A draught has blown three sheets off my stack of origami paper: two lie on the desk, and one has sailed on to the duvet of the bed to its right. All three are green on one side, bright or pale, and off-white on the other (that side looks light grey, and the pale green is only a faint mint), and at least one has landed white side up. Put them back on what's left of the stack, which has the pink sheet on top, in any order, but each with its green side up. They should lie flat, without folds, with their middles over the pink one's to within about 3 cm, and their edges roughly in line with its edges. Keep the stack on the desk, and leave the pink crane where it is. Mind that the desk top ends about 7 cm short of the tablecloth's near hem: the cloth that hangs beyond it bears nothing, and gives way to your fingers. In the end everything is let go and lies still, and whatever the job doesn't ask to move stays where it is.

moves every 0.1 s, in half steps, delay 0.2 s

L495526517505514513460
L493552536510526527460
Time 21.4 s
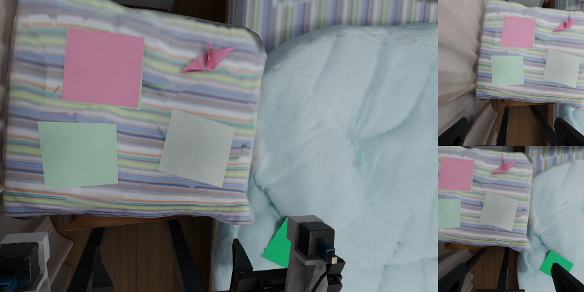C605 R543603208500589545600502498095 L476602209500588547600501497095

L486588562518546547460
L483596585531560559473
L481596604540572567483
L481588618547578570500
L482578630551580571500
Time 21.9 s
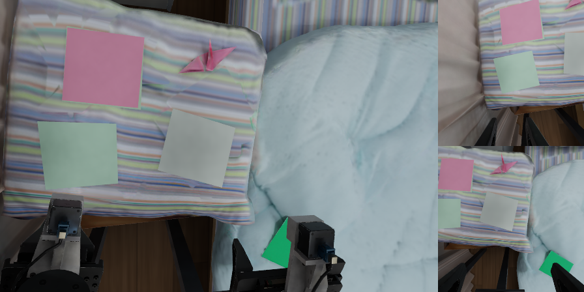C605 R543603208500589545600502498095 L474622215492588548594522475031

L481572635552580573500
L486572640552582573500
L488576639552582573500
L492562628551578567500
L500540620551574559500
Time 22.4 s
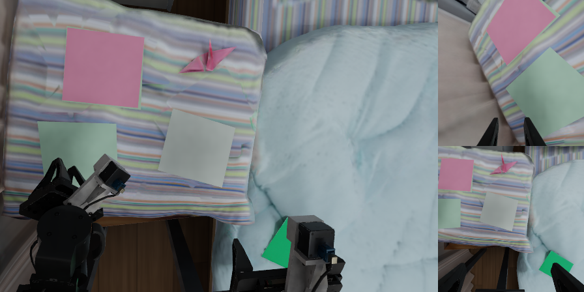C605 R543603208500589545600502498095 L469651231487574566554561442029

L508510607548564547500
L511496592545554538500
L511496563535536523500
L512506540525524513500
L511514522517514505500
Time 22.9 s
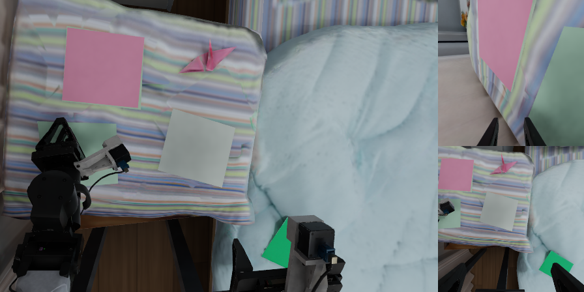C605 R543603208500589545600502498095 L466667247493559580508580441029

L507518515513508502500
L506516511510506498500
L506514507508504498500
L504510507505504497500
L503510504
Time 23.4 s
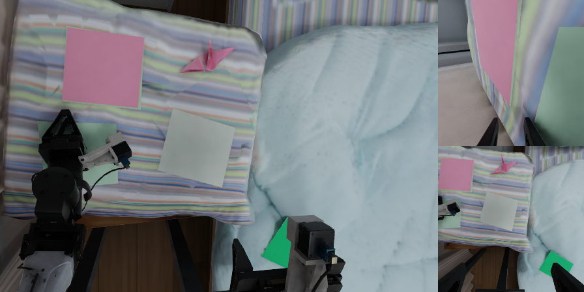C605 R543603208500589545600502498095 L467672250496553584500584446029

L504510501
L504510499
L502510500
L502512498
L502510498
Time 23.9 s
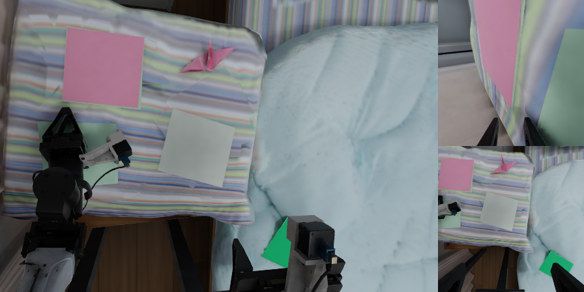C605 R543603208500589545600502498095 L467672251496551586500586449029

L502510498
L501510496
L501510496
L501510496
L501510496
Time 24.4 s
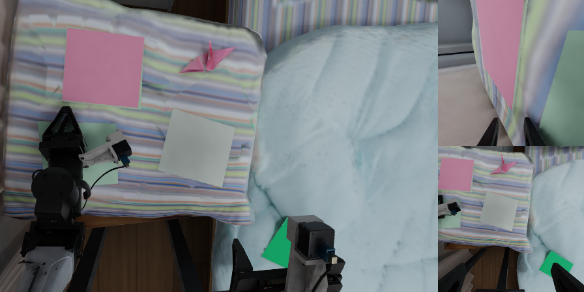C605 R543603208500589545600502498095 L467672251498550586500586450029

L501510494
L501510494
L501510494
L502508487
L502504479
L501504463496490501500
L503504446496480501500
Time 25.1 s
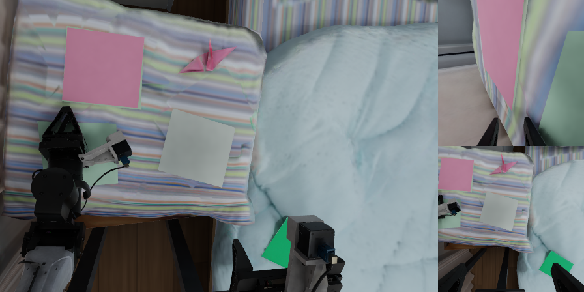C605 R543603208500589545600502498095 L467672251498550587501587450029

L502502438496470501500
L499502437496464501500
L491502447496464501500
L486502452496466501500
L483500465496474501500
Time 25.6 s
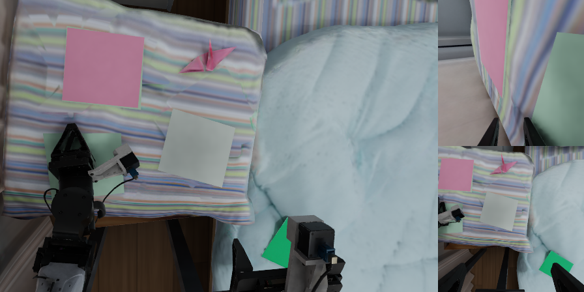C605 R543603208500589545600502498095 L470672242488549586506587451029

L484498471496482501500
L485494485496488501500
L486488493496490501500
L488466500496492503500
L491442504498492502500
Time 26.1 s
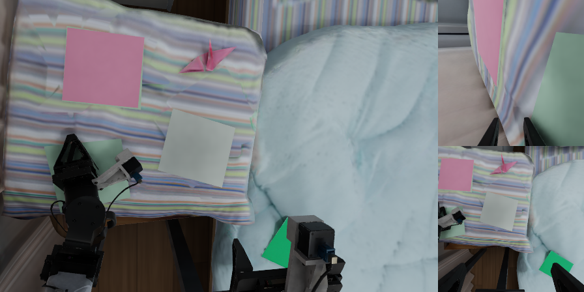C605 R543603208500589545600502498095 L469672238483550585510586451029

L493444507500494502500
L495446515508494500500
L496456519510494500500
L496458519512494500500
L499452523516494497500
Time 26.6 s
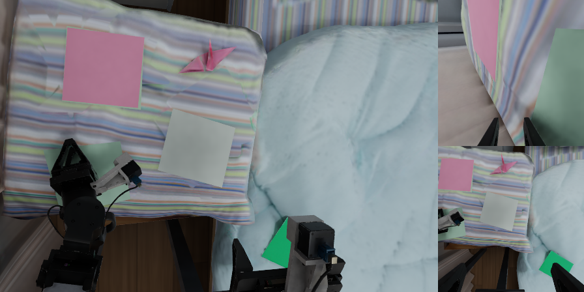C605 R543603208500589545600502498095 L468671235481557580509582444029

L497448527518494496500
L499450527518494496500
L498462519514494497500
L498480509508496498500
L498492502
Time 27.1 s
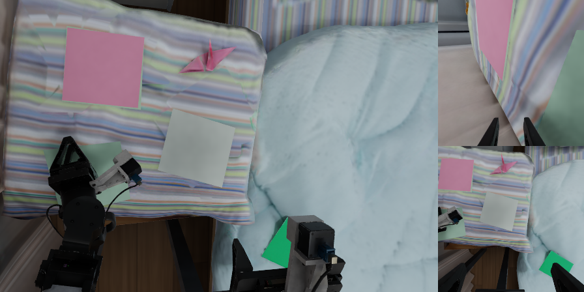C605 R543603208500589545600502498095 L468667238480554582510584447029

L500496502
L502496502
hold
hold
hold
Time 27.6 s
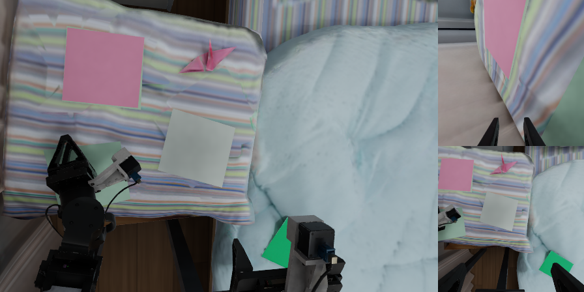C605 R543603208500589545600502498095 L468665238479552583511585449029

hold
hold
L508502472503500504512
L515502444505498505512
L524502399508494509506
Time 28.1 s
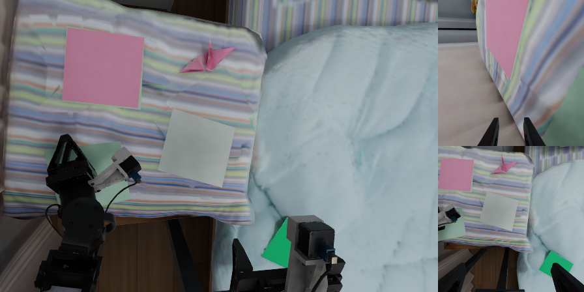C605 R543603208500589545600502498095 L468665239479551583511586450031

L530502376508490511500
L527500364513486512500
L516500360513480512500
L499508374509476513500
L483512389507474515500
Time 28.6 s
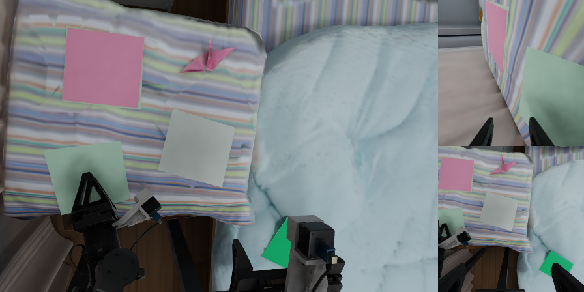C605 R543603208500589545600502498095 L478663218480544588507590456040

L467516419504474518500
L458520437500476518500
L459528461499480516500
L467534478499486515500
L475548489498490513500
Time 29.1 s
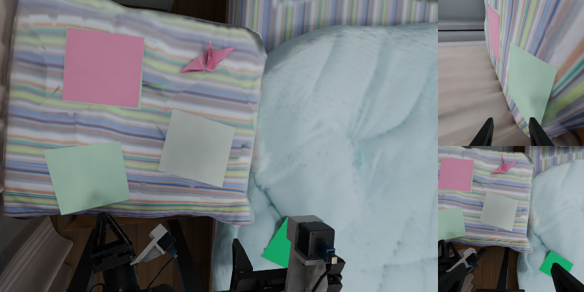C605 R543603208500589545600502498095 L482664201473539588508592462040

L482556491500494510500
L484554493501496506500
L489546494
L491528504
L489520508
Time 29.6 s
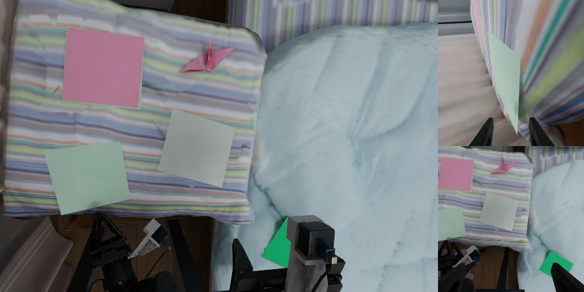C605 R543603208500589545600502498095 L479674200468539586505592460040

L484512520
L477510529499500506500
L477508537498502509500
L482508540496506509500
L489508535495508507500
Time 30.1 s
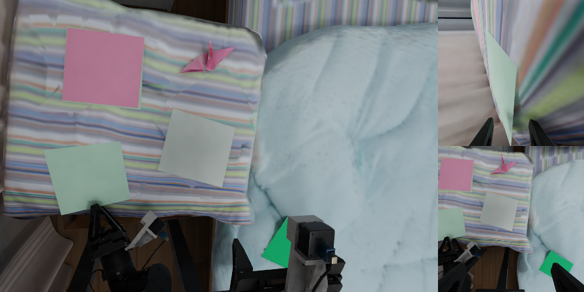C605 R543603208500589545600502498095 L478676204466537587509593464040

L493508528495508507500
L499508516493508507500
L501510506493508507500
L500512500491506508500
L497514496491504506500
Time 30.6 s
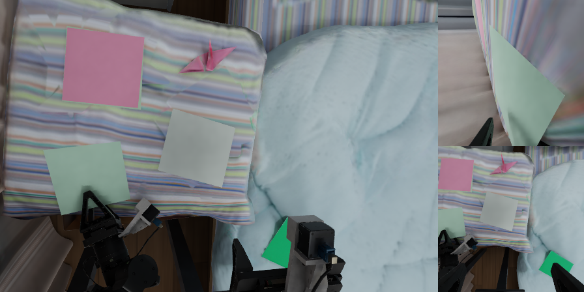C605 R543603208500589545600502498095 L475675210467536587508593465040

L495516495491504508500
L495516495491502508500
L495514495493502506500
L495512495495502505500
L495510495495500505500
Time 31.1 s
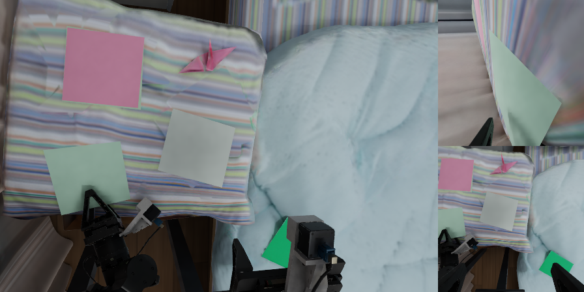C605 R543603208500589545600502498095 L476676210468536588506593464040

L495506497
hold
hold
hold
L500498498500500500488
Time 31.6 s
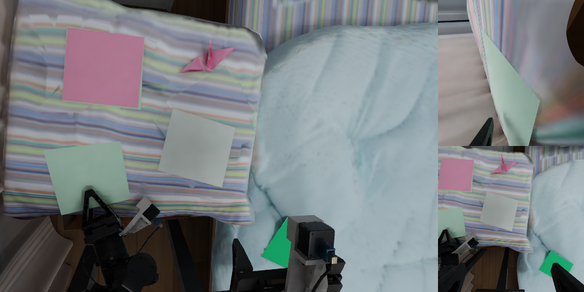C605 R543603208500589545600502498095 L475677210468538587504592462040

L502494500500500500488
L502478500500500500494
L502460502
L502440508
L498438511
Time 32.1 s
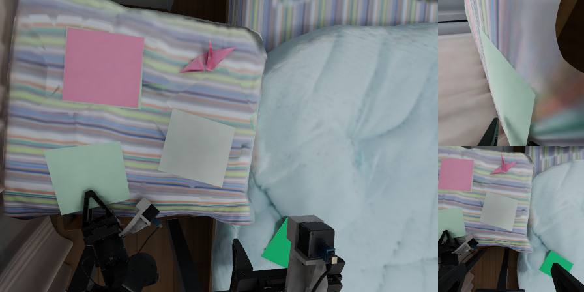C605 R543603208500589545600502498095 L475676210467538587504592461029

L497464507495500503500
L498490502493500506500
L499510496489502508500
L502510498493502506500
L504502501
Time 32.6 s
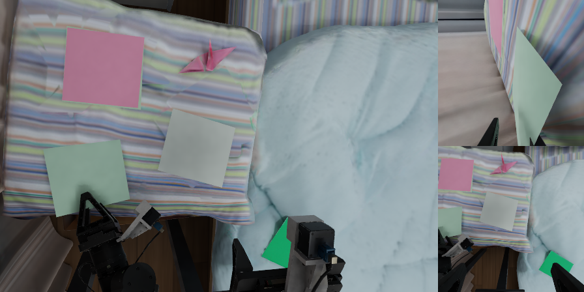C605 R543603208500589545600502498095 L475666212467536587506593464029

L505498503
L507496505
L505496505
L505496503
hold
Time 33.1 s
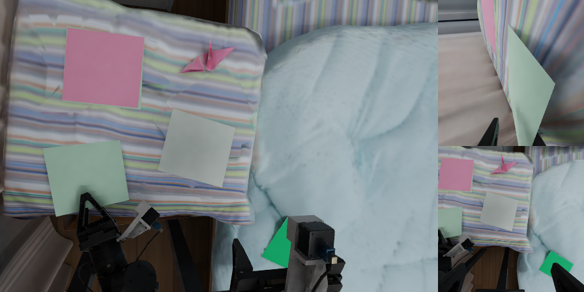C605 R543603208500589545600502498095 L475667211467538586504592461029

hold
L500492502502500498472
L501486504502500498472
L501472506502500498490
L499464504
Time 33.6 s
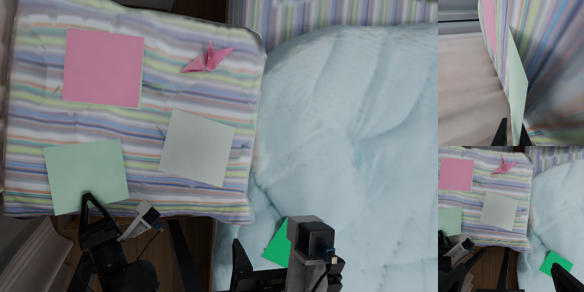C605 R543603208500589545600502498095 L475667211467538587504592461006

L500440529498502502500
L500420551495504503500
L506440591491510506500
L513472612485518507500
L518510625479526508500
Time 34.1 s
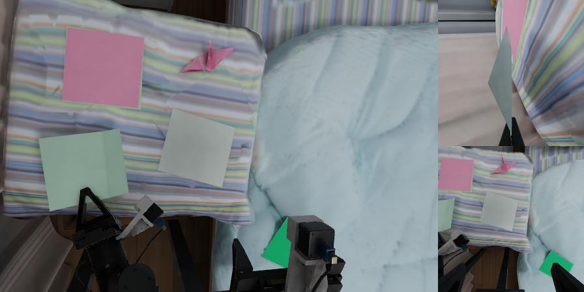C605 R543603208500589545600502498095 L476651221468535588509594466000

L527516631481532506500
L535502640488534500500
L540492643494534499500
L536494627494530499500
L530502608492528500500
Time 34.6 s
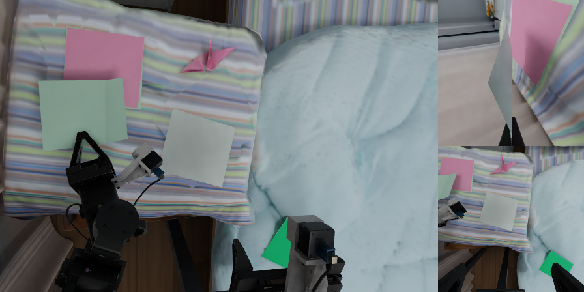C605 R543603208500589545600502498095 L477652249477543587501590456000

L525508581490524500500
L520512565490520502500
L515534536490514502500
L511552514492510502500
L504562499494506501500
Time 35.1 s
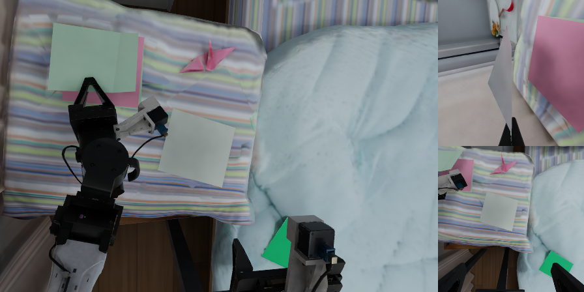C605 R543603208500589545600502498095 L481650266487545588496589454000

L502556500
L500546498
L500538498
L500524498
L500516498
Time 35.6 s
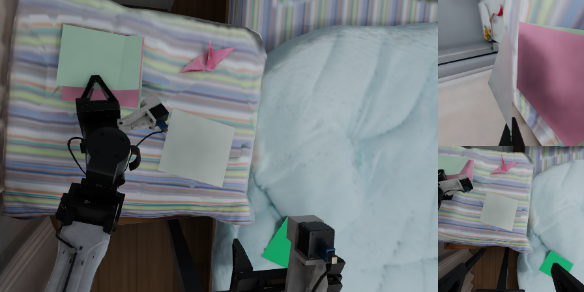C605 R543603208500589545600502498095 L482660267489548587494587451000

L498512498
L497514496
L497516496
L497516496
L498510498
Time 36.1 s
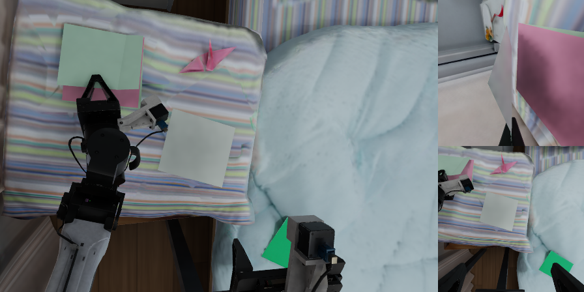C605 R543603208500589545600502498095 L482660267489547588494588452000

hold
hold
hold
hold
hold
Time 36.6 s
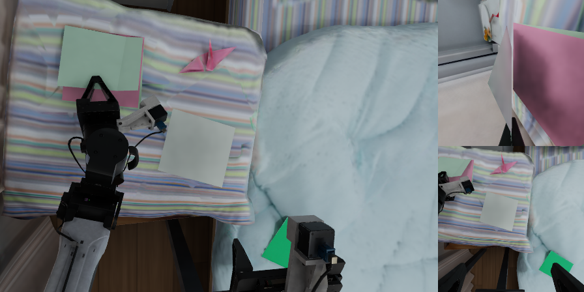C605 R543603208500589545600502498095 L482662267490547588494588452000

L500500498498500500528
L500500498498500500528
L500500498498500500519
hold
hold
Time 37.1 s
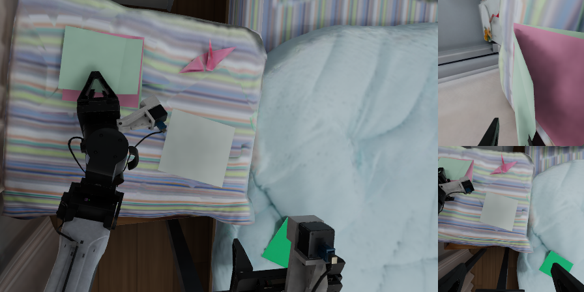C605 R543603208500589545600502498095 L482662267490547588494588452028

hold
L499498496
L500496492
L501490484
L499484478
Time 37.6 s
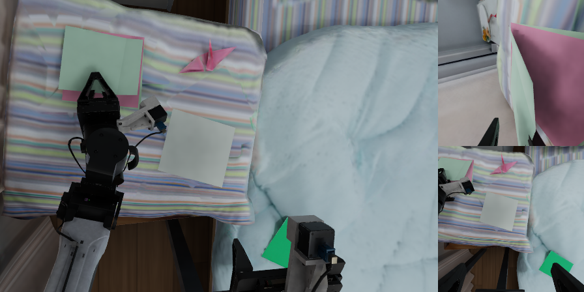C605 R543603208500589545600502498095 L482662267489548587494587451028

L501468465
L503450456507500496500
L504442448507500496500
L505442444507498496500
L506446442505498497500
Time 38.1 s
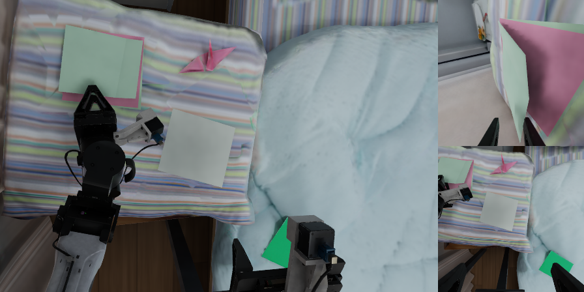C605 R543603208500589545600502498095 L480661259489550586493586449028

L504452440
L499454437
L499456435
L525478464501506494500
L552500495498514490500
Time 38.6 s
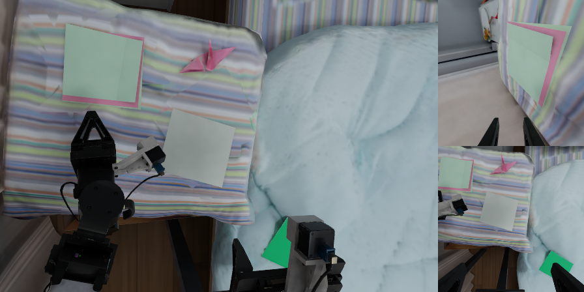C605 R543603208500589545600502498095 L481652247491549587493587451028

L564516515496520489500
L572520524495522487500
L566504525499520486500
L560492524501518485500
L545484519503512487500
